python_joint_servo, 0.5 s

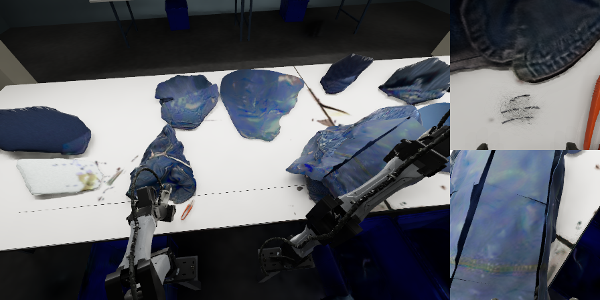R joints -67 92 112 -65 -10 -9, 188 -592 352, 44 -58 -69, -80 -60 0, 46. L joints 14 59 28 -35 14 24, 226 244 48, 44 -13 -89, -24 -97 3, 51. Camera -123 9 882, 62 -4 -78, -9 -100 -2
right.servo_j([-1.164, 1.598, 1.953, -1.126, -0.170, -0.163])
right.gripper.move(0.046)
left.servo_j([0.241, 1.033, 0.488, -0.606, 0.240, 0.427])
left.gripper.move(0.051)

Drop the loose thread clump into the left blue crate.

right.gripper.move(0.047)
left.servo_j([0.195, 1.163, 0.433, -0.369, 0.200, 0.371])
